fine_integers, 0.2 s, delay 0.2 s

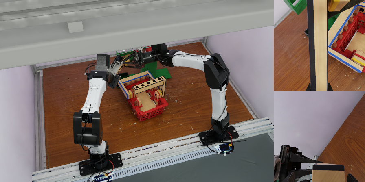R 364 90 282, 9 97 -20, 51 -22 -83, 71. L 321 168 242, 62 -37 -70, -67 -70 -23, 15. Camera -598 311 1164, 65 -19 -74, -27 -96 1
36423,8996,28176,-17521,-4130,-4690,7074,32115,16799,24247,25617,-11735,11863,1544

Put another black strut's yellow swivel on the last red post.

37333,9636,27517,-17591,-3980,-4723,7120,32120,16819,24244,25635,-11703,11842,0
